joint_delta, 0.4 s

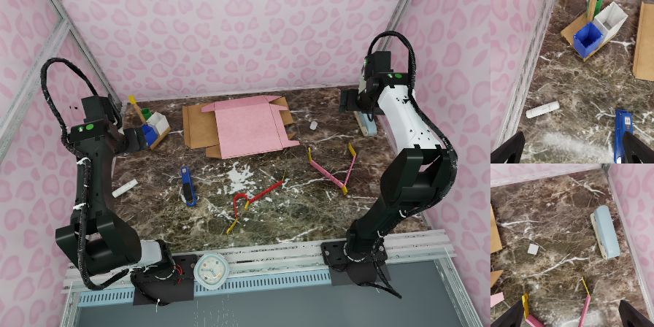R joints -6 95 94 -57 6 5, 415 -366 220, 50 -15 -85, -23 -97 4, 91. L joints 13 78 78 -58 -3 -2, 326 383 223, 49 16 -86, 27 -96 -2, 91. Camera -164 39 869, 52 -2 -85, -8 -100 -3

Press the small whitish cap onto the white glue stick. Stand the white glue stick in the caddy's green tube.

R488527553307466520500 L514510527330524516500
